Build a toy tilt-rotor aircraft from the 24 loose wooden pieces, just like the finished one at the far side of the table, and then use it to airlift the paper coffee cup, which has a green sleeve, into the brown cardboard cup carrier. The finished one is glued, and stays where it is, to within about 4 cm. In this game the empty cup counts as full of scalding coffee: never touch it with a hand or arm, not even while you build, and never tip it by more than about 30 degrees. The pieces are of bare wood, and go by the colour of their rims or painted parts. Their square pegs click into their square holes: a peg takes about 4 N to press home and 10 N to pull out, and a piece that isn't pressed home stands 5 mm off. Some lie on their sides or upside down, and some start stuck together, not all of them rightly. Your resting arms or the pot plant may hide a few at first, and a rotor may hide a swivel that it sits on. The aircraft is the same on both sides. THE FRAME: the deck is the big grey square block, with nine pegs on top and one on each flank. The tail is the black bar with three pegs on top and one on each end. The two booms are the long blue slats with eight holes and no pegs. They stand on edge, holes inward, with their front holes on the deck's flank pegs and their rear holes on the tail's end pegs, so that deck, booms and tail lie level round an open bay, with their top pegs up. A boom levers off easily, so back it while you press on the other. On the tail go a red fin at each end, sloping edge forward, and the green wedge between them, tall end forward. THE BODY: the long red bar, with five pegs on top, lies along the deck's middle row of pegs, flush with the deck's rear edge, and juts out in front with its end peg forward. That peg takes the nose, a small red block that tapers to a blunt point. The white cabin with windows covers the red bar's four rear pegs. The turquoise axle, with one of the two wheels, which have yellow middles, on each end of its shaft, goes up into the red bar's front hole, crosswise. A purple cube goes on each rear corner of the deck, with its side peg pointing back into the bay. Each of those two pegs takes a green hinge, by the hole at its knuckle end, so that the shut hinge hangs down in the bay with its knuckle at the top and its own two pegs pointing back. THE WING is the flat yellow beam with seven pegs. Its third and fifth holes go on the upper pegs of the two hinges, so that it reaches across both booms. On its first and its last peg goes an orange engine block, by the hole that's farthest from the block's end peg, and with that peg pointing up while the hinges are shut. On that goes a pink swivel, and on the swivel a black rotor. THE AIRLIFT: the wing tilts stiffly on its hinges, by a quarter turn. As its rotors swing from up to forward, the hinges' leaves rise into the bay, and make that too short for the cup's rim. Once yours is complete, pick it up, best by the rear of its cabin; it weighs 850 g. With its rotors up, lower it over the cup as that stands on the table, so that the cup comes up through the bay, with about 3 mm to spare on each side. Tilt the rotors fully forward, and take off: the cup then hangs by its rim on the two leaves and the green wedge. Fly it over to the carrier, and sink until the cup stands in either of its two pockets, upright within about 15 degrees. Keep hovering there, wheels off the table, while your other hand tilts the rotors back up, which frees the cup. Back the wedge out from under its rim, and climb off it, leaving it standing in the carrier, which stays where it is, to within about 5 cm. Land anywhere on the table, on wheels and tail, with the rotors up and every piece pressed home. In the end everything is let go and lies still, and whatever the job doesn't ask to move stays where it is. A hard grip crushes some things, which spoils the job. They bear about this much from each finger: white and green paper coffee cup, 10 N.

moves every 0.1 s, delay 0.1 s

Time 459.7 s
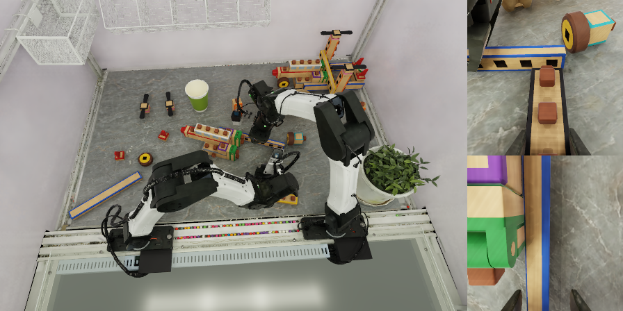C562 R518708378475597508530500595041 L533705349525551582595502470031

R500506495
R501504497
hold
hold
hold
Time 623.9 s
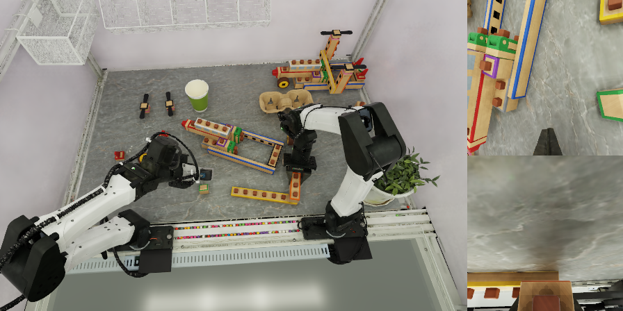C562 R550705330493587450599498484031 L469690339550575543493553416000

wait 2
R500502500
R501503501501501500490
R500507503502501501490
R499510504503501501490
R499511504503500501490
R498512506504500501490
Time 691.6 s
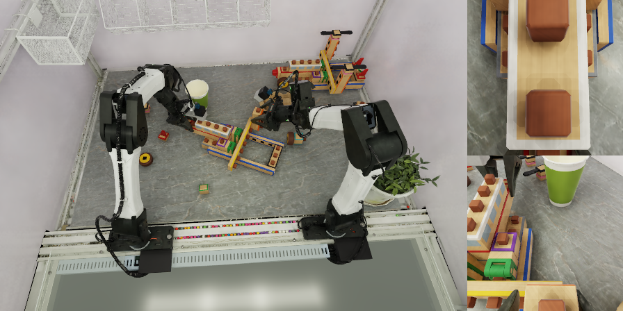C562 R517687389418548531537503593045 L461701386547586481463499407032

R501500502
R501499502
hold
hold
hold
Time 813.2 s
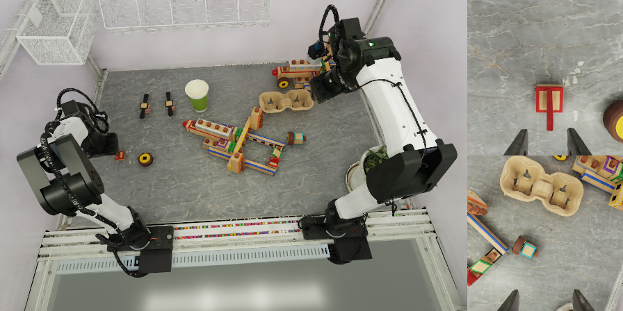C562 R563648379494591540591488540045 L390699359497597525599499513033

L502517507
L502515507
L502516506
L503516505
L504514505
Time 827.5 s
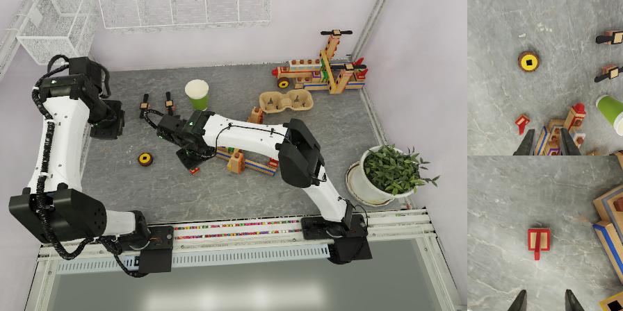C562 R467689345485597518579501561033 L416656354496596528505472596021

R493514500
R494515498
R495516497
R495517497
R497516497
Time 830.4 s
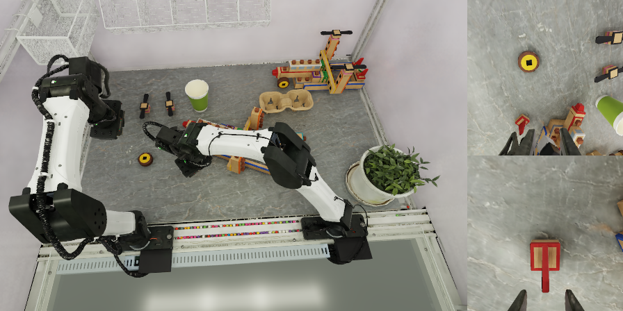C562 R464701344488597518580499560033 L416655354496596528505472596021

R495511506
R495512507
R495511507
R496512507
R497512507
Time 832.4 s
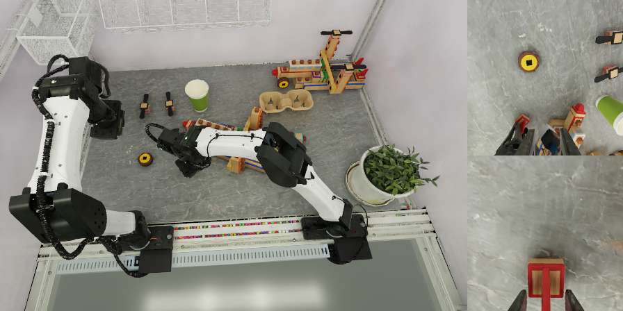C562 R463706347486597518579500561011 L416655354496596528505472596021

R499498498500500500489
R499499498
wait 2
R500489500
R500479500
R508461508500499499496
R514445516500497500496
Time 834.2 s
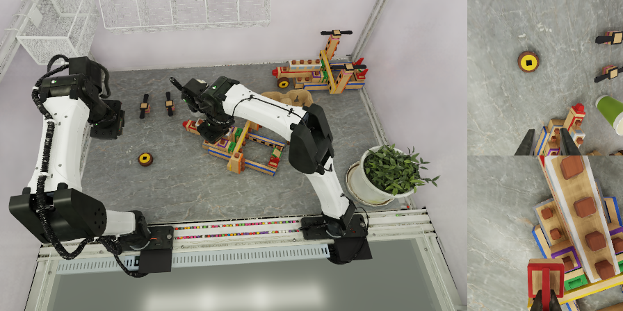C562 R488680365490599512569499572005 L416655354496596528505472596021

R534477505501492502495
R536481502500490502495
R543483502500489502495
R531482504501491503495
R532483504502491504495
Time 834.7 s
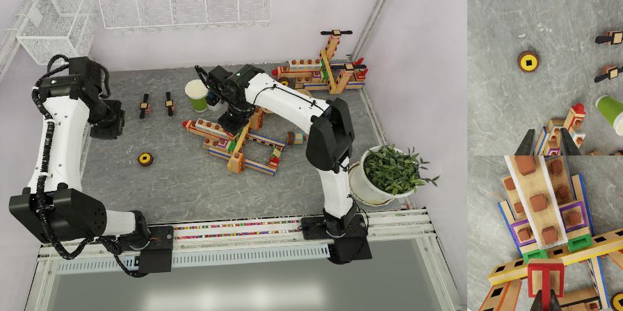C562 R503677369490599509564500577005 L416655354496596528505472596021

R533486501502489504495
R540489498501488504495
R530487500502491504495
R529489500503491505495
R530493497503489505495
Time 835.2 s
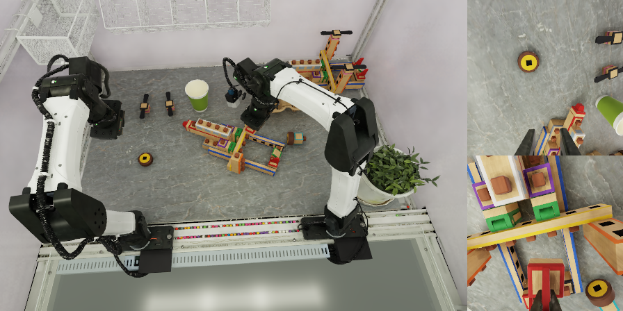C562 R518678370488599507556501583005 L416655354496596528505472596021

R537497493503488505495
R528494496503490505495
R526497496504490505495
R524504493504489505495
R529510489503489505495
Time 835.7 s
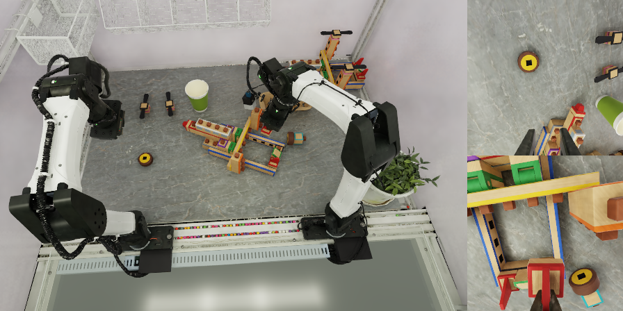C562 R532682368485599505547503588005 L416655354496596528505472596021

R523505493504491505495
R516503496505492505495
R509504496505492505495
R508506494504493505495
R508505495503495504495
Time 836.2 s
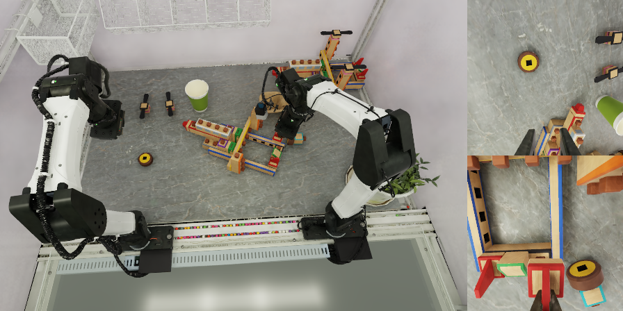C562 R539688366483598505541502591005 L416655354496596528505472596021

R506501497504496504495
R503497498504496504495
R501497498503497504495
R499498499502498504495
R498501498502499503495
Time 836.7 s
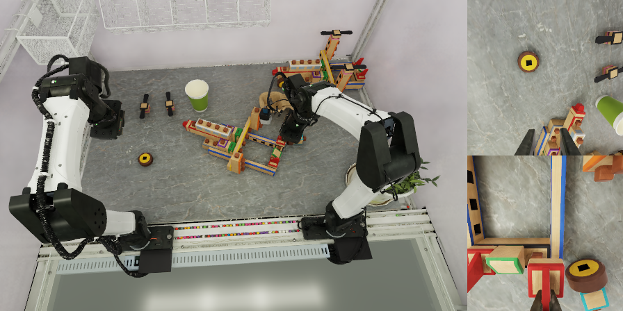C562 R542691366481598506538501593005 L416655354496596528505472596021

R499502497501500503495
R499503497
R499500497
R498497498
R499496498
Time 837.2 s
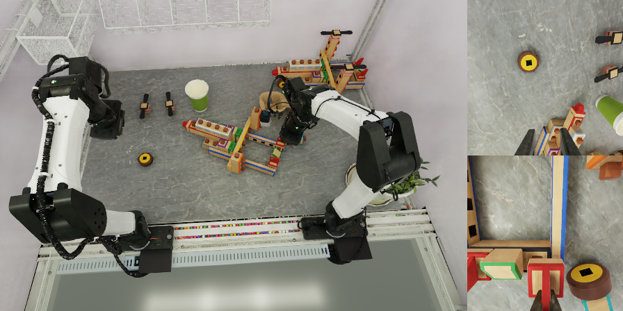C562 R542693365481598507537501593005 L416655354496596528505472596021

R499495498
R499495497
R499495497
R499496497
R499496497
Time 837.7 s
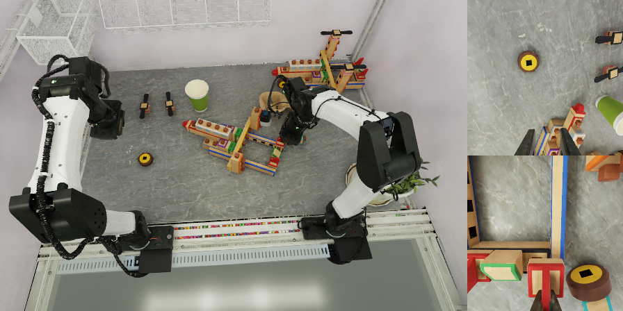C562 R541693366479598507538501593005 L416655354496596528505472596021

R500497497
R500499498
R501500498
R501501498
hold
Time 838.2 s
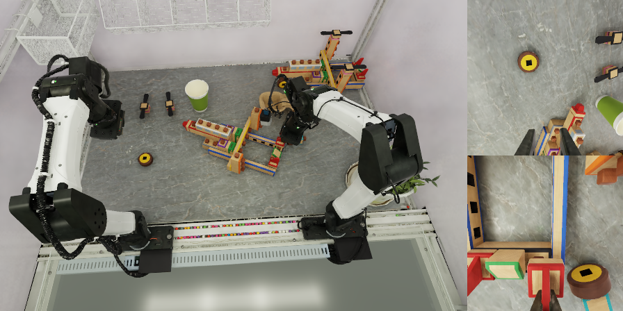C562 R541692365478597508538501593005 L416655354496596528505472596021

hold
hold
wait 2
R499502499501499500495
R497504497
R497505497
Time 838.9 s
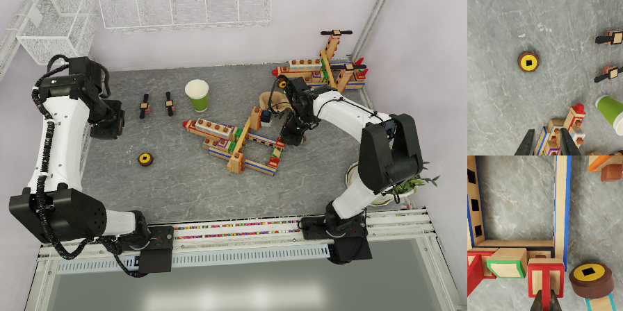C562 R542693363479598506537502593005 L416655354496596528505472596021

R496504500
R496503503503500500495
R496503504504500500495
R495502504503500500495
R496500504503500500495
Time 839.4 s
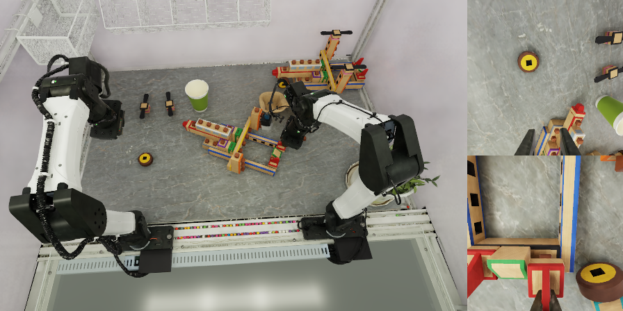C562 R542695363479598506537502593005 L416655354496596528505472596021

R496499504503500500495
R496499504
R496499504
R496499504
R497499503
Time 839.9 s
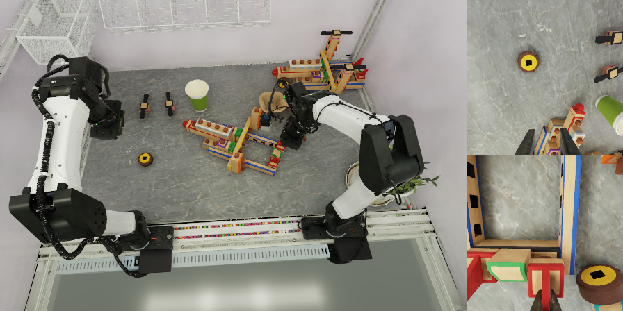C562 R541695363478597507537501593005 L416655354496596528505472596021

R499499503
R501499502
hold
hold
hold
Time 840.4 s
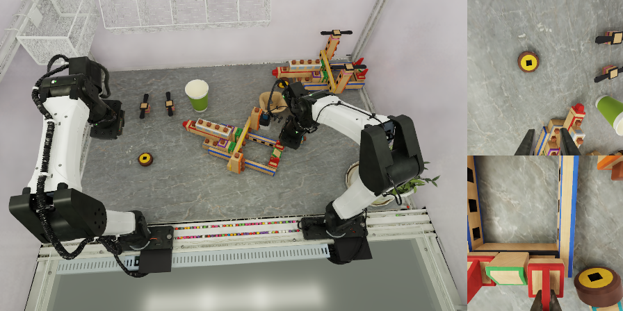C562 R541695364479597509537500593005 L416655354496596528505472596021

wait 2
R499501499
R498502499
R498502499499499500495
R498503498
R499503498
R499504498
R500505499
R500506499498500500495
R500506498
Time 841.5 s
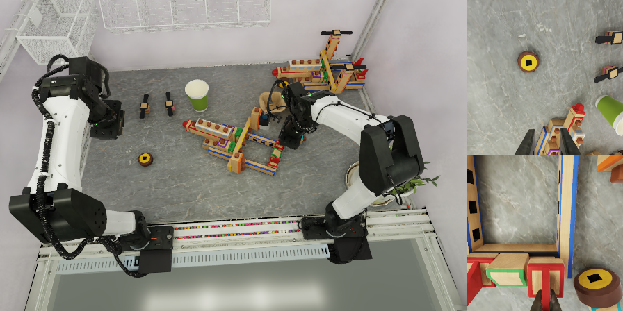C562 R540695364479597509537499593005 L416655354496596528505472596021

R500507498
R500507498497500499495
R500507498497500499495
R500507498497500499495
R500507498497500499495
R500506498
R500505498
R500504498
R500503499
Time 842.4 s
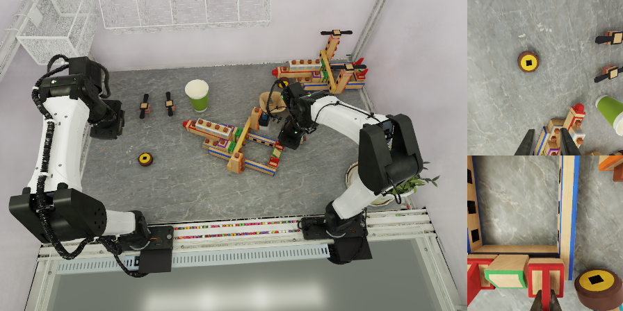C562 R540695363479597508538501593005 L416655354496596528505472596021

R500500500500500500495
hold
R500499500
hold
R501498499
R502497499500501501495
R502497499
R502497499
R501497499
R501497499
R501497499
R501497499
R500497498
R500498498
R500497499
R499497500
R499498501
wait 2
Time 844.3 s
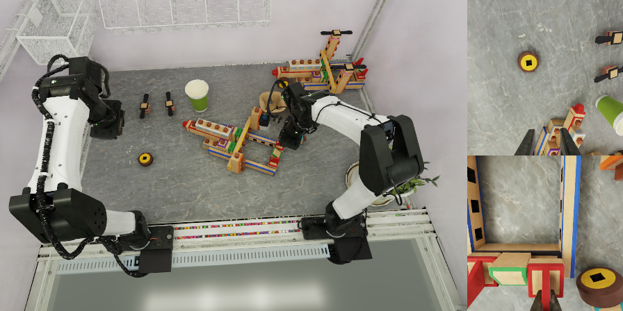C562 R540695363478597508537501593005 L416655354496596528505472596021

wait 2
R500501501
R499502501
R498502501500499500495
R498503501
R498503501
R498504501499499499495
R498505501
R499505501
R499506501
R499506501
R498506501
R498506501
R499506501
R500506501
R500504501
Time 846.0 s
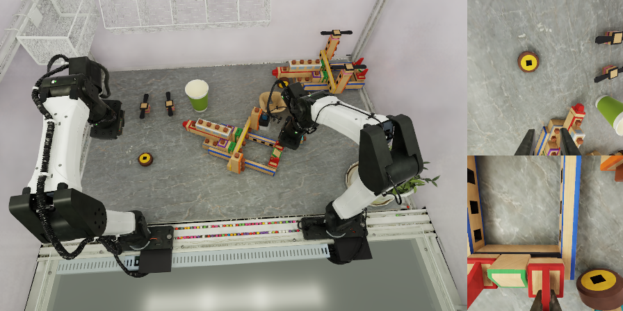C562 R540696363479597507538501593005 L416655354496596528505472596021

R500502501
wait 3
R500501500
R500503500
R500507499
R500510499
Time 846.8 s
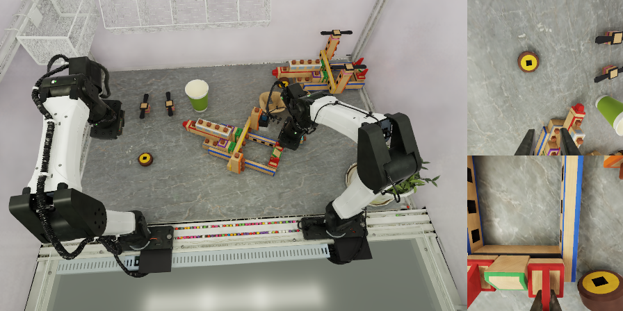C562 R540697363479598507538502593005 L416655354496596528505472596021

R500511499
R501512497499500499495
R501513496
R502513495497500499495
R502514494497500499496
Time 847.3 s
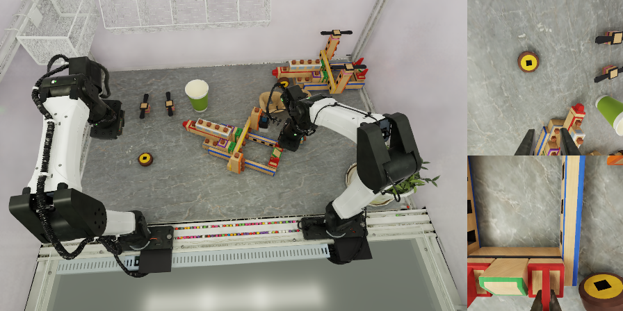C562 R540698363479597507537501593005 L416655354496596528505472596021

R502514494497500499496
R502514494497500499496
R502514494497500499496
R502514494497500499496
R502514494497500499496
R502514494497500499496
R502514494497500499496
R502514494497500499496
R502514494497500499496
R502514494497500499496
R502514494497500499496
R502514494497500499496
R501510496
R500505498499500499496
R501502499
R501499501500500500496
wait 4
R499500500500500500514
R499500500500500500510
R499500500500500500507
hold
hold
hold
R503489499 L510489514503505499516
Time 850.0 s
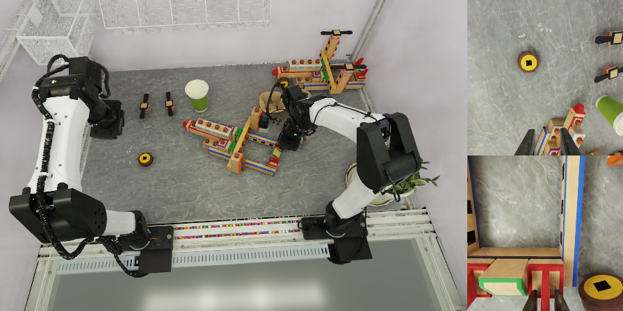C562 R540698363479597507537501593015 L416655354496596528505472596025

R506479499 L520477527507511499516
R513466500502502499500 L523476536507516500523
R518456502504503499500 L522483535506519501516
R523452501505504499500 L517491530503519501508
R529454499507506498500 L512498530502520503500
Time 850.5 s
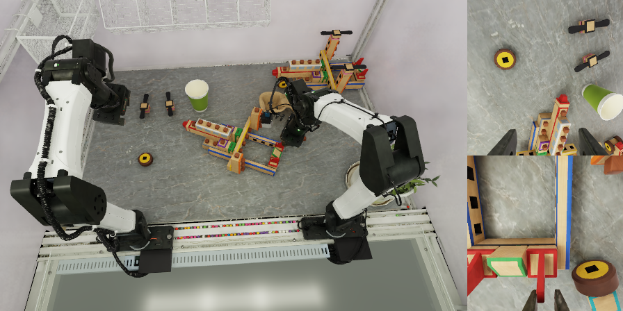C562 R545688364479597510541500591015 L420649367499594534521467592051

R534458498509507496500 L510500533503522504500
R532466495508507495500 L509502529503520504500
R522476496506504496500 L506506533502522505500
R512485498503501497500 L503508537502525507500
R507491500502500497500 L501513542502528508500
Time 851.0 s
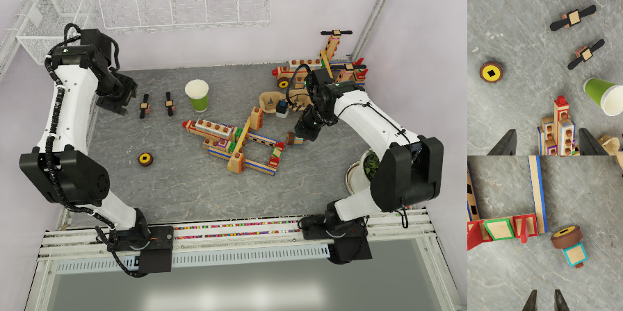C562 R552680364481597517547494588015 L420652377500595532541470586051

R506491501502500498500 L499517542502529508500
R505491502503500498500 L498520541502530508500
R505491502503500498500 L496520541503529509500
R504492502503500499500 L493522540503529509500
R503494501 L492523539502529509500
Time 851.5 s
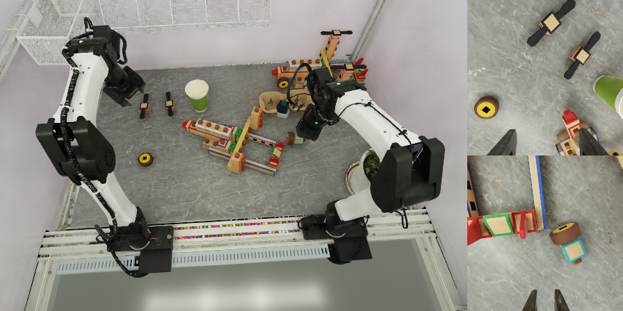C562 R553678364483597518547492588015 L418663391501596529570479568051

R502496500 L494514529503522506500
R500498500 L493516528503522506500
L493518528502523506500
L494514525503519505500
L493521526502520505500
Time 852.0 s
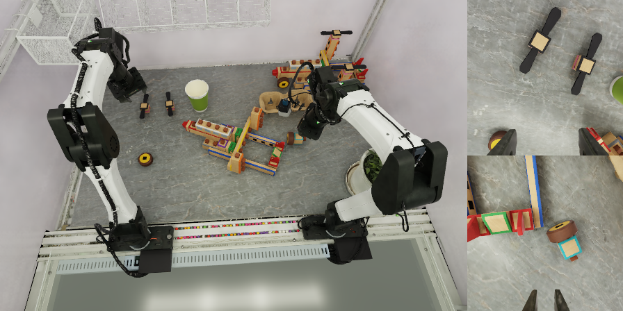C562 R554677364483597519547491588015 L414673401501596526588487546051

L492524525501522506500
L494518523502518504500
L492523525502520505500
L491525525501522505500
L493518523502518504500
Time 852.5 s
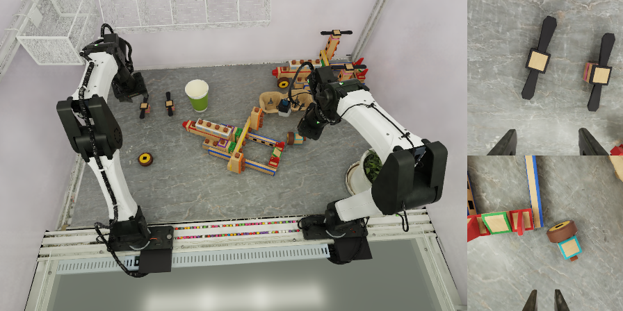C562 R554677364483597519547491588015 L411682407501597524596493527051

L493522522502518504500
L494521518502517504500
L494520519502517504500
L494516518502514503500
L496514515503511502500
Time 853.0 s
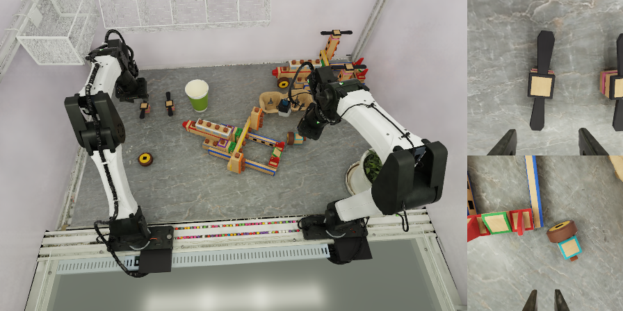C562 R554677364483597519547491588015 L408693412500598521600498507051

L497511512503507501500
L498510511503505500500
L499512509502504500500
L499514507501503500500
L500514507
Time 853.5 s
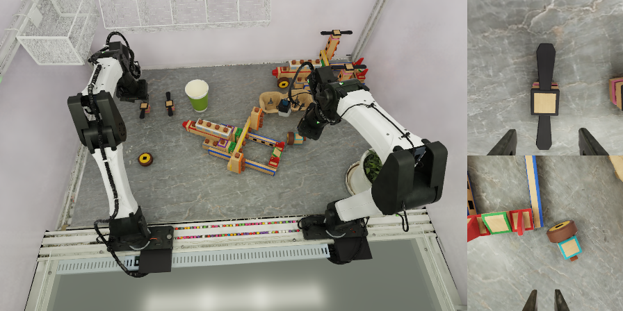C562 R554677364483597519547491588015 L407695415500597523600499502051

L500513506
L500514505500502499500
L500512504
L500510503
L500506503
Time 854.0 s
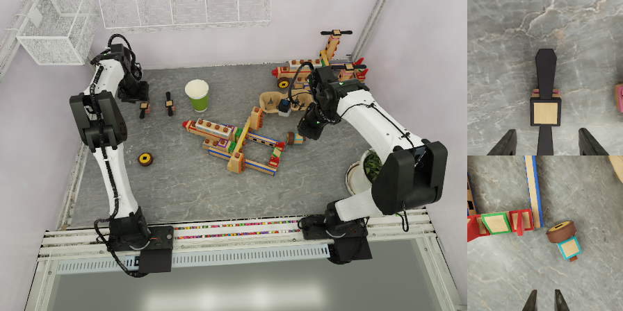C562 R554677364483597520547491588015 L407698415500597522600499501051

L500503503
L500502503
L500502503
L500503502
L501503501
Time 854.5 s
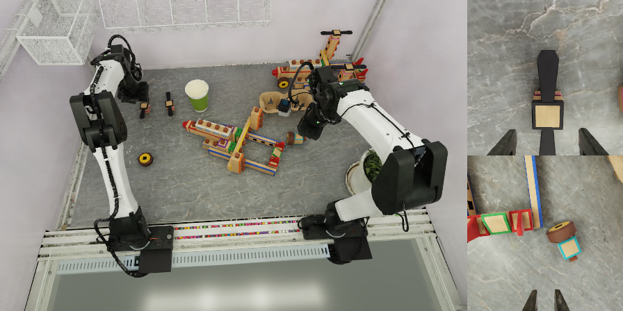C562 R554677364483597520547491588015 L406699416500597523600500501051

hold
hold
hold
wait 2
L500504497502500499500
L499508494504500498500
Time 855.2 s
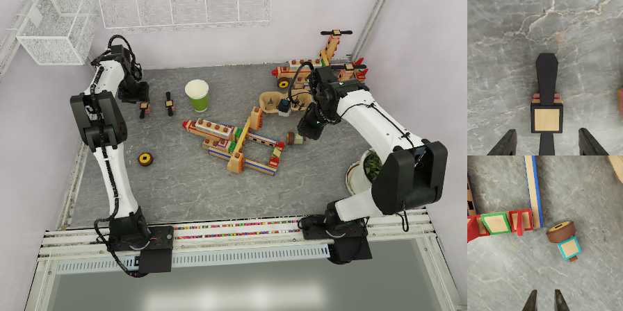C562 R554677364483597520547491588015 L407702415501597523600498500051

L499506495504500499500
L498490503507500500500
L500478515511501501500
L503480514510501501500
L503483509507501500500
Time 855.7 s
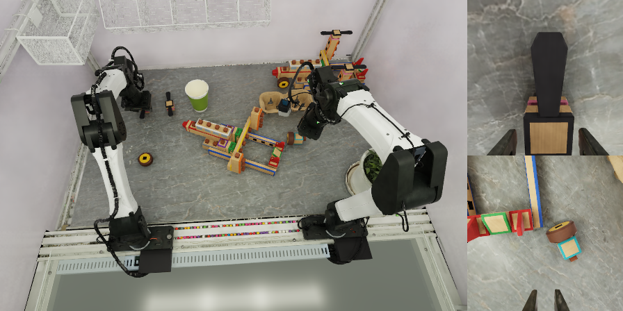C562 R554677364483597520547491588015 L406709414502597523600497500051

L504486507505501500500
L504488507505501500500
L503491506504501501500
L503494506504501501500
L503496504
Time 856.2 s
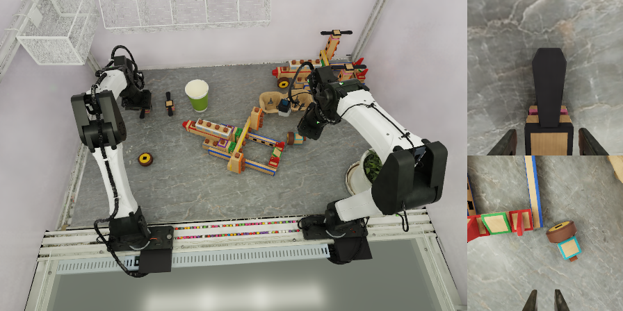C562 R554677364483597520547491588015 L406708416502597526600497500051

L503499503
L504498503
L504497502
L504497501
L504497501
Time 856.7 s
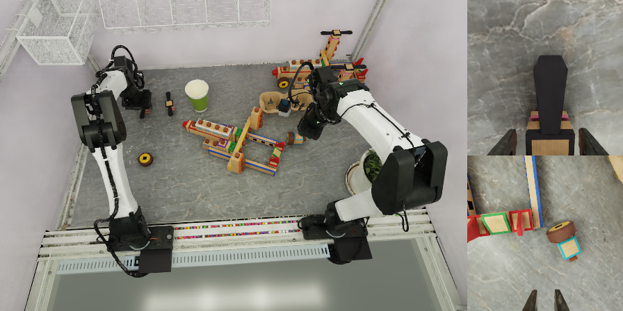C562 R554677364483597520547491588015 L406709417502596527600498500051

L504497500
L504497500
L503497500
L501497500
L500496501
L500496501
L500496501
L501496501
L501496501
L501496501
L501496501
L501496501
L500496501
L500496501
L500496501
L500496501
L500497501
L500498500
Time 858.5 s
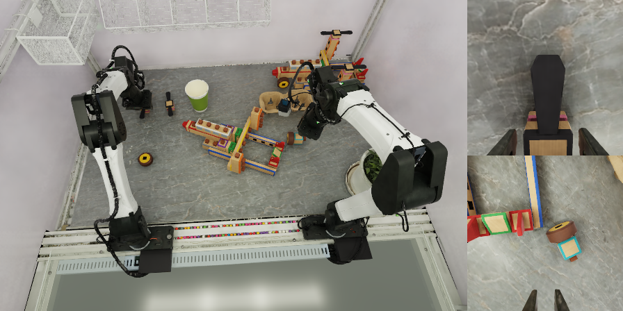C562 R554677364483597520547491588015 L406708417502596528600498500051

hold
hold
hold
hold
L500501500499500500460
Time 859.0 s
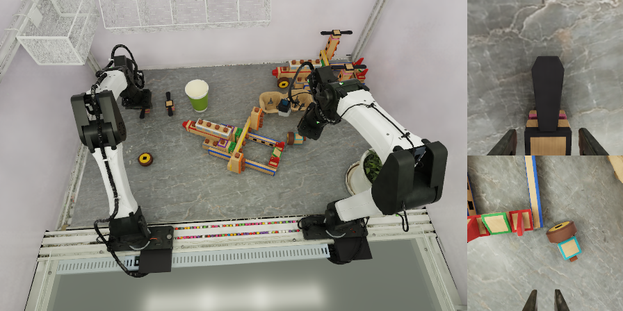C562 R554677364483597519547491588015 L406708417502596528600498500042

L500501500499500500460
L500501500499500500468
L500501500499500499470
L500501500499500499470
L500501500499500500470
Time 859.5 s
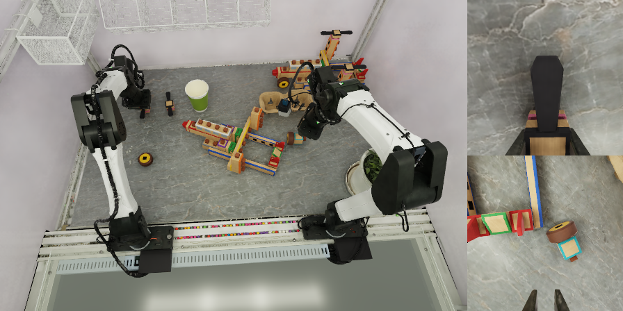C562 R554677364483597519547491588015 L407708417502596528600498500031

hold
hold
L499503500
L500504499
L500504499
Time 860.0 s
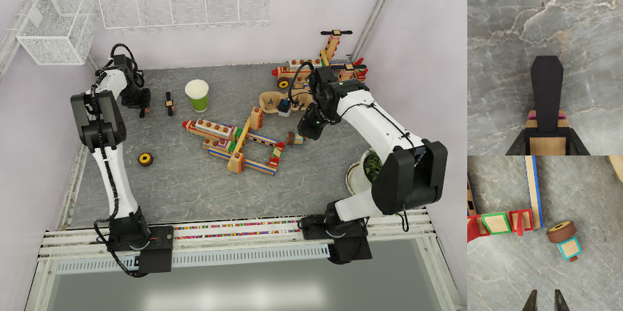C562 R554677364483597519547491588015 L406707417502596528600498500031

L500504499
L500504499
L500504499
L500504500
L500504500
L500504500
L500503499
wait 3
L499496490
L498491480500499500490
L500486467
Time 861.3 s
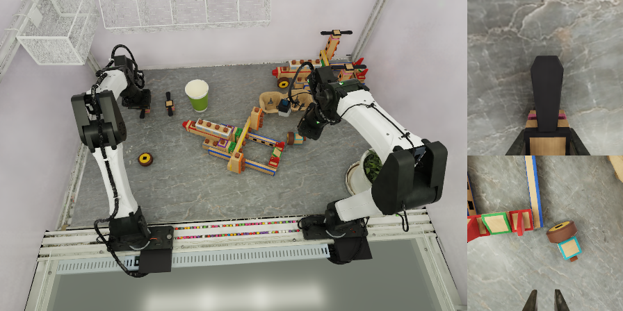C562 R554677364483597519547491588015 L407708416502596528600498500031

L502481455
L503476457
L513463462503504501490
L522453467505508501490
L535443478505516501490
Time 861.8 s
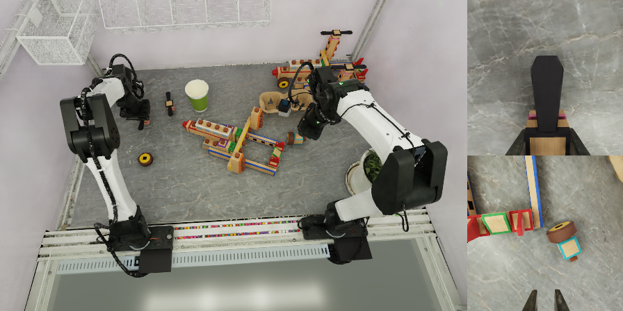C562 R554677364483597519547491588015 L410702399503597523600497498031

L546440486503522501490
L552449488501525501490
L552456486499526501490
L547463481498525501490
L543467480499524501490
